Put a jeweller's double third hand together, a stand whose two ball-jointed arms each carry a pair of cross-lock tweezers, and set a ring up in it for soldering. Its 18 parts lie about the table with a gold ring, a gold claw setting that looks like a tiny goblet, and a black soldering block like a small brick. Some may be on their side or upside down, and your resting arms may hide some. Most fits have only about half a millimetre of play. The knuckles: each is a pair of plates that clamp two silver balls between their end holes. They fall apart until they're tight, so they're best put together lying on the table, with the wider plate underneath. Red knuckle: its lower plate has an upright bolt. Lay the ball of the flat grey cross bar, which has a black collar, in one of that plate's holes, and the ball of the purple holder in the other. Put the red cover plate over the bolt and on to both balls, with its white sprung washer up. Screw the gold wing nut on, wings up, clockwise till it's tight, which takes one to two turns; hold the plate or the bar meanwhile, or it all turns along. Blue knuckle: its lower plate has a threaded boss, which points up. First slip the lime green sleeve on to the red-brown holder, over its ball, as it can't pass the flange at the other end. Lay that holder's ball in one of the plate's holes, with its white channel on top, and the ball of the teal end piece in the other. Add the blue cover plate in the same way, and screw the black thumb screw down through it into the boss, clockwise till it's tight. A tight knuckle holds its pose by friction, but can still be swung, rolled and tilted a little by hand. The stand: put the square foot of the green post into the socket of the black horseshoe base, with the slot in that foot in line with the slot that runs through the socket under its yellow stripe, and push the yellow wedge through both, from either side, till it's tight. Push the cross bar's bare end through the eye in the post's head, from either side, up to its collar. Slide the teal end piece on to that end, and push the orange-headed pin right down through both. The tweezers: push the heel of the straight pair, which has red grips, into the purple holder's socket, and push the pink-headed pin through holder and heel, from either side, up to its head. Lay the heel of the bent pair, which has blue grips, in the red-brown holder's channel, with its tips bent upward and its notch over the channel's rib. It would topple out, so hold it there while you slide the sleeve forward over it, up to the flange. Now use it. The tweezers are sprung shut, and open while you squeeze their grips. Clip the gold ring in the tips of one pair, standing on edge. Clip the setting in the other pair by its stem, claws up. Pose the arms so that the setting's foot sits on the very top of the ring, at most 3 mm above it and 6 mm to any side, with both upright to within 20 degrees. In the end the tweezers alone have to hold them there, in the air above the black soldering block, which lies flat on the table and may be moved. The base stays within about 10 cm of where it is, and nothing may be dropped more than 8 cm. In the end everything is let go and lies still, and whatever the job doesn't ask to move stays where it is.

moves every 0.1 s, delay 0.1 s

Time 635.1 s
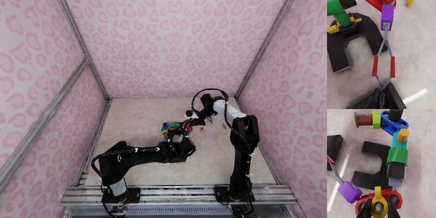C549 R540687381433574490482497598021 L527696345527577558591499459010

R499500496 L498512495501503501490
R499500496 L498511495500503502490
R499500496 L498511495500503502490
R499500496 L497511495500504502490
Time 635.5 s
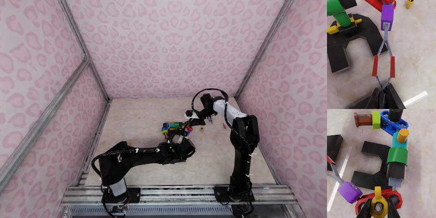C549 R540687381433574490482497598021 L527696345527576559592499460010

R499500496 L497511495499504502490
R499499496 L497511495499504502490
R499500496 L497511495499504502490
R499500496 L497511495499504503490
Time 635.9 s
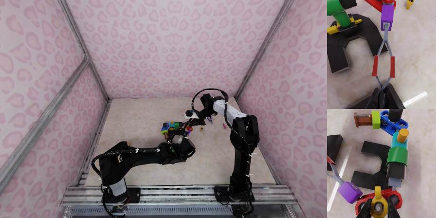C549 R540687381433574490482497598021 L527696345527576559592498460010

R499500496 L497511495499504503490
R499499496 L497511495499504503490
R499500496 L497511495499504503490
R499499496 L497511495499504503490
R500500498499500500490 L498506498500502502490
R502500500500500500490 L499501502500500500490
L499501502
hold
R501500500500500500514 L499501501500500500514
R501500500500500500512 L499501501500500500512
R501500500500500500510 L499502501500501501510
R503499503504498500500 L489511496498501507500
R503499503504497500500 L488513495497502508500
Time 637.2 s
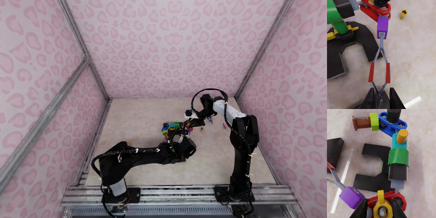C549 R540688380433574489485501599032 L530694347532572561592492461022

R503499503505497500500 L488512495497501508500
R511492504504497500500 L486505489497502508500
R518484505504498500500 L483497482498502508500
R523477505503499500500 L481490476498502508500
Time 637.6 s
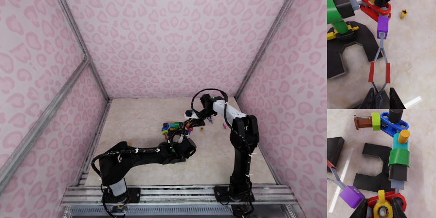C549 R540687380433574488482499598032 L530694346532573561592493461022

R527472507 L480483472498501507500
R520478505 L481488476498501507500
R511485504503499500500 L480497484497499508500
R504493503503499500500 L477508493497497510500
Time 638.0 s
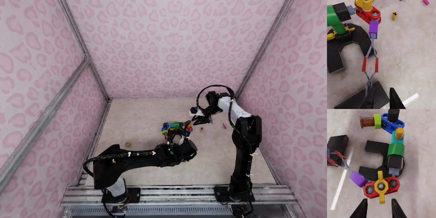C549 R547682381433573488483500599032 L531687341536571560590491457022

R502494505504499500500 L476511494497497511500
R501494508505499500500 L478510495498497510500
R501494508505499500500 L479509496498498509500
R501495508505500500500 L481508496499498508500
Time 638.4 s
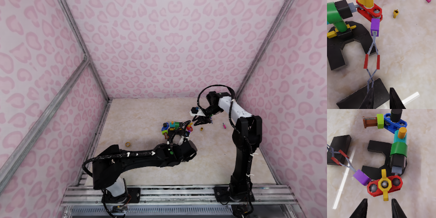C549 R547681380433573488482500598032 L529687340534573559590492458022

R501498505503500500500 L483506497499498507500
R501500504 L486506498499498506500
R501500504 L490507498499499505500
R501500503 L494506498499500503500
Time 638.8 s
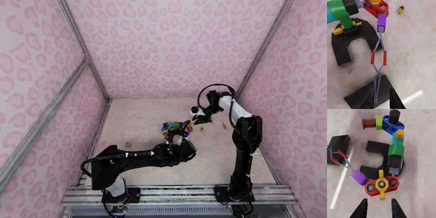C549 R547680381433573489482498598032 L526688340530575559591496459022

R501500503 L497504499
L498503499
hold
hold
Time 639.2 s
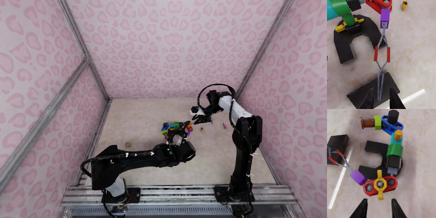C549 R547680381433573490482497598032 L525689339528576559591498460022

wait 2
R510506504497507496500
R519511508495513493500
R528516511493519490500
R533520511491523488500
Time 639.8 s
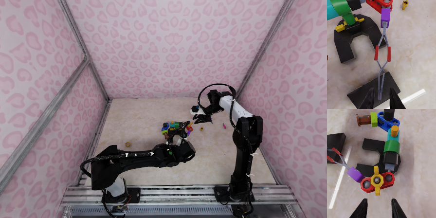C549 R550681383434575493487498599032 L525689339528576559591498460022

R534520509491524488500
R533516509492525488500
R534513509493526488500
R534510509494526489500
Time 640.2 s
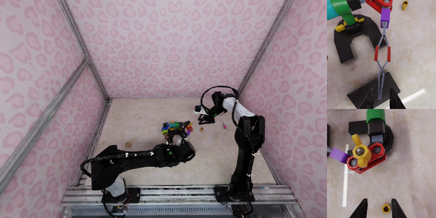C549 R559688387442581498509508599032 L525689339528576559591498460022

R535507508495527489500
R535505508496527490500
R535504507496527490500
R535504507497527490500
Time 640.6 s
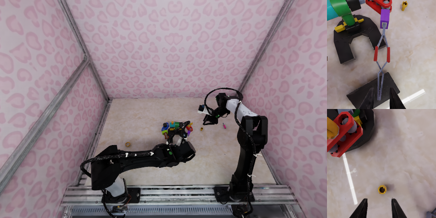C549 R569694389450587505533514593032 L525689339528576559591498459022

R536504506497527490500
R536503505498528490500
R537502505498528491500
R537501505499528491500
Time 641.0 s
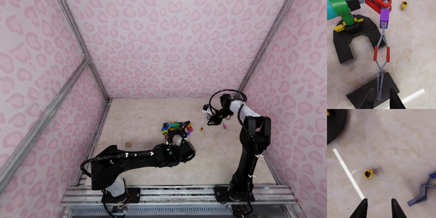C549 R580698391460591511556515581032 L525689339528576559591498459022

R537501505500528492500
R537501503500529492500
R537500502500529492500
R537499503501529492500
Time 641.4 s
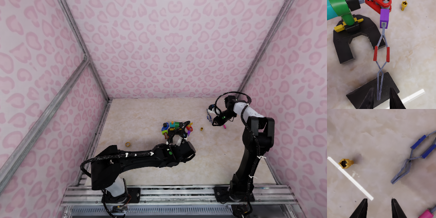C549 R590701391470594515576514564032 L525689339528576559591497459022

R537498503502529492500
R537498502502529492500
R527495501503521493500
R525494501503520494500
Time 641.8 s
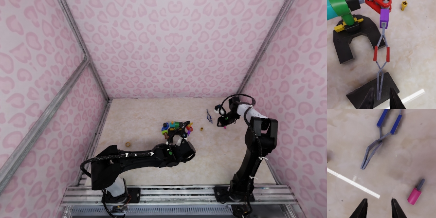C549 R600704391481596519590510542032 L525689339528576559591497459022

R523494500504519494500
R524494500504519494500
R520493500504515495500
R518491501504513496500
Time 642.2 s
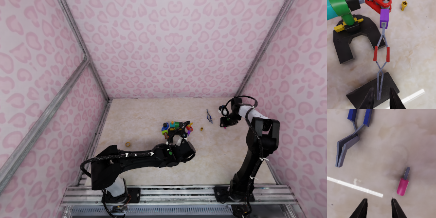C549 R606705391488597521596506528032 L525689339528576559591497459022

R515491500504512496500
R515492499504511496500
R515492498504511496500
R515492499504511496500
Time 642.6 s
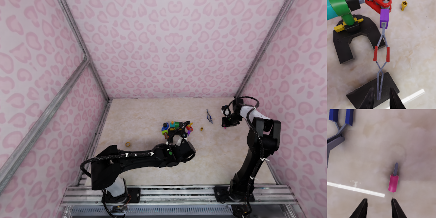C549 R609706391491597522598504519032 L525689339528576559591497459022

R515491499504511496500
R513491500504510496500
R510490500504507496500
R508490500504505497500
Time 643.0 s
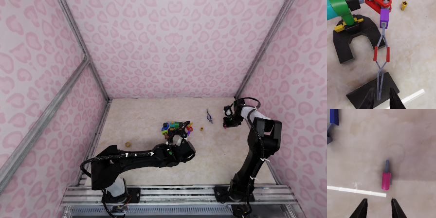C549 R612706391494597523599503512032 L525689339528576559591497459022

R506490500504504497500
R506490499504504497500
R506490499504504497500
R505489499504503498500
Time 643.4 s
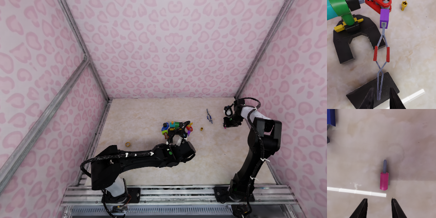C549 R613706390496597523599502511032 L525689339528576559591497459022

R505490501503503498500
R504494502502502499500
hold
hold
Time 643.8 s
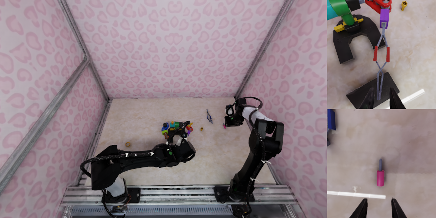C549 R614703391498597526600500508032 L525689339528576559591497459022

hold
hold
R499510502
R498517504
R498521505
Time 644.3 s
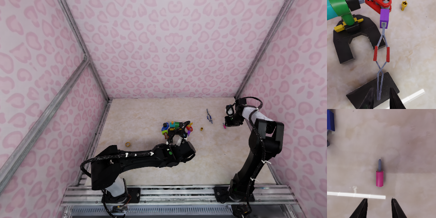C549 R614703391498596527600500508032 L525689339528576559591497459022

R497524505
R497526504
R497525503
R498523502
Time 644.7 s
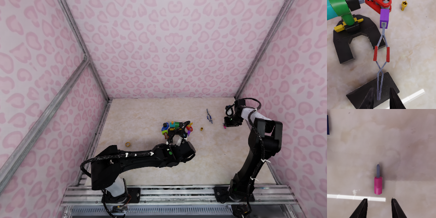C549 R615707393499596528600499507032 L525689339528576559591497459022

R498522502
R497522501
R497520500497499500500
R497519500497499500500
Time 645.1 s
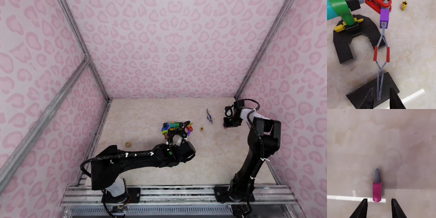C549 R615710394499596529600499507032 L525689339528576559591498459022

R497518500497499500500
R496517499497499501500
R496516497497499501500
R496515497497499501500
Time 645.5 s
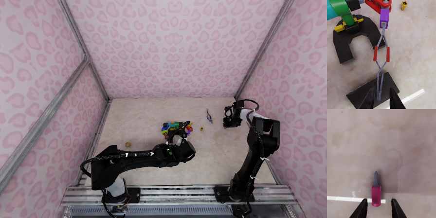C549 R615711394499596529600499507032 L525689339528576559591498459022

R496514497497499501500
R496512498497499500500
R496511498497499500500
R497507498
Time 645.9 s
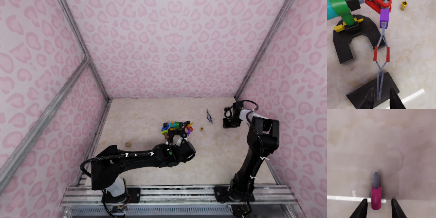C549 R615713394499596528600499507032 L525689339528576559591498459022

R498504499
hold
R500500499499500500469
R499500499500500500469
